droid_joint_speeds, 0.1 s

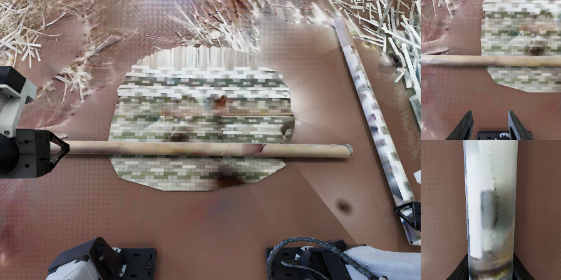R joints -77 98 54 -42 -17 -73, 114 -501 25, 29 1 -96, -5 -100 -3, 40. L joints 22 56 69 -77 10 20, 197 278 243, 47 0 -88, 0 -100 0, 42. Camera 59 6 564, 43 -1 -90, -1 -100 1

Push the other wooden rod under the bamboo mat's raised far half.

[0.00, 0.00, 0.00, 0.00, 0.02, 0.00, 1.00, 0.00, 0.00, 0.00, 0.00, 0.00, 0.00, 0.55]
